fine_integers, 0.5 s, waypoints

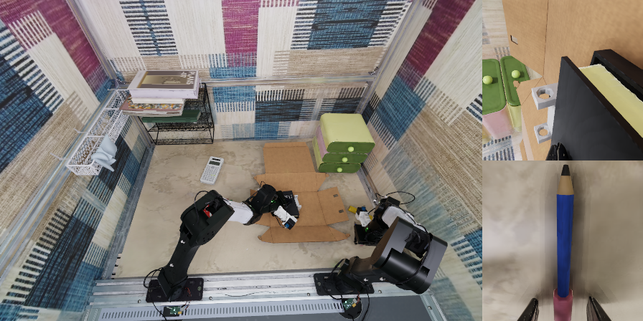R 139 -427 15, -5 0 -100, -13 -99 0, 41. L 319 -162 46, 35 -83 -44, -16 41 -90, 0. Camera -109 46 883, 63 0 -78, -3 -100 -3
13853,-42713,1504,-31334,2051,853,4069,31924,-16180,4585,-4765,24492,-15292,0

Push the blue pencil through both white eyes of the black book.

13853,-42713,1304,-31201,2111,832,0,31737,-15773,3785,-5002,24853,-14944,0
